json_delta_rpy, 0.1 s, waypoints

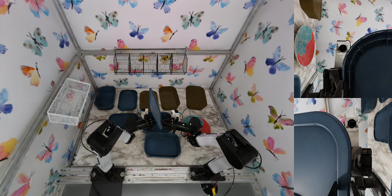R 259 -34 204, 25 97 3, -6 5 -100, 19. L 287 -12 194, 30 -95 7, 6 9 99, 2. Camera -122 67 906, 64 0 -77, -1 -100 0

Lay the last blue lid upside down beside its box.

{"right": {"position": {"x": -0.3, "y": 0.4, "z": 1.6}, "rotation": {"roll": 0.2, "pitch": -0.3, "yaw": 0.2}, "grip": 0.41}, "left": {"position": {"x": -0.8, "y": 0.2, "z": -2.2}, "rotation": {"roll": 0.7, "pitch": 0.1, "yaw": -0.2}, "grip": 0.00}}
